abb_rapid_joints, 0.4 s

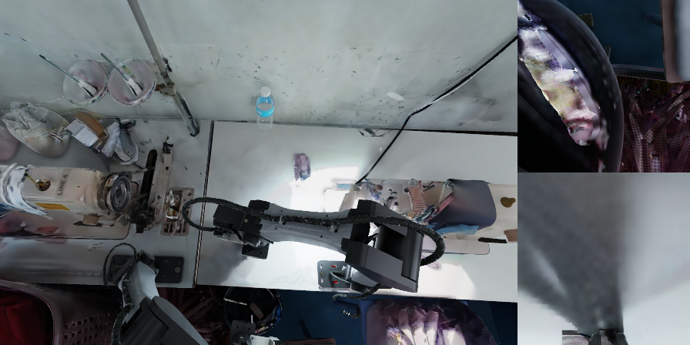R joints 71 100 57 -49 -5 -9, 73 -18 11, -10 0 -100, 98 -17 -10, 10. L joints -125 127 61 -28 -6 -28, -165 19 -116, 14 0 -99, -98 13 -13, 6. Camera -21 -18 782, 38 0 -93, 2 -100 1
T_ROB_R: MoveAbsJ [71.5,99.7,57.0,-49.0,-5.3,-8.9], vmax, fine, tool0;
T_ROB_R: g_MoveTo 10.1;
T_ROB_L: MoveAbsJ [-125.2,126.7,60.7,-28.2,-6.5,-28.0], vmax, fine, tool0;
T_ROB_L: g_MoveTo 5.7;

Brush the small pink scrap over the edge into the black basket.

T_ROB_R: MoveAbsJ [84.3,99.0,54.4,-46.6,-6.7,4.8], vmax, fine, tool0;
T_ROB_R: g_MoveTo 9.8;
T_ROB_L: g_MoveTo 0.0;
